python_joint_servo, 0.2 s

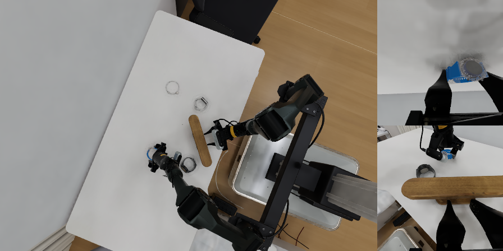R joints 58 138 -38 18 -57 2, 255 5 64, 59 50 -63, 64 -77 -1, 44. L joints -19 145 -81 85 12 77, 474 178 16, 47 3 -88, -3 100 1, 65. Camera 343 37 1107, 2 -5 -100, -92 -38 0
right.servo_j([1.020, 2.414, -0.664, 0.321, -1.000, 0.042])
right.gripper.move(0.044)
left.servo_j([-0.329, 2.529, -1.405, 1.484, 0.206, 1.350])
left.gripper.move(0.065)

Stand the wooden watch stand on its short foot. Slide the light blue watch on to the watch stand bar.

right.servo_j([1.027, 2.256, -0.588, 0.359, -0.828, 0.001])
left.gripper.move(0.024)
